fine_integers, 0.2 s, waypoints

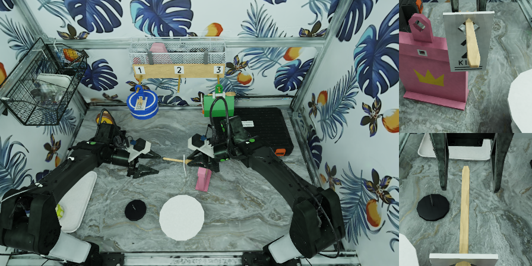R 279 -32 239, 0 89 -45, 100 2 3, 20. L 285 96 211, 0 -92 -38, -100 0 0, 58. Camera -127 -58 898, 63 0 -78, -1 -100 0
27938,-3192,23928,-15190,-15719,-9722,2008,28480,9577,21078,14936,-14884,9962,5757

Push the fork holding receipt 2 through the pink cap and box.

27940,-3193,23925,-15196,-15720,-9723,915,28205,9337,22413,14489,-14863,10220,5818
